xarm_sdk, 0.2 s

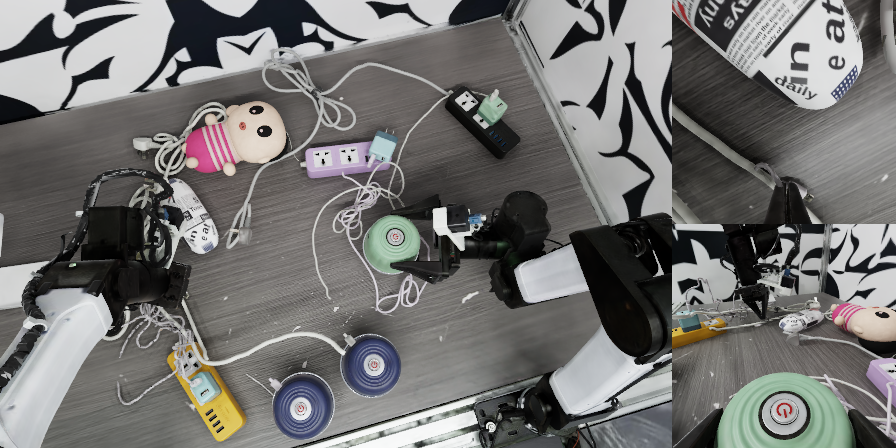R 307 -156 100, 29 95 -5, 96 -30 -1, 80. L 353 216 38, 19 -11 -98, -47 -88 1, 2. Camera 147 -4 772, 30 -9 -95, -26 -96 1
right.set_servo_cartesian([307.0, -155.7, 100.2, -170.0, -86.9, 62.8])
right.set_gripper_position(756)
left.set_servo_cartesian([352.8, 216.3, 37.7, 179.6, -12.6, -27.7])
left.set_gripper_position(23)

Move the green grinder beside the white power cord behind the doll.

right.set_servo_cartesian([308.2, -148.3, 124.5, -173.2, -86.7, 65.4])
right.set_gripper_position(373)
left.set_servo_cartesian([355.5, 209.5, 44.8, 180.0, -12.1, -27.1])
left.set_gripper_position(0)
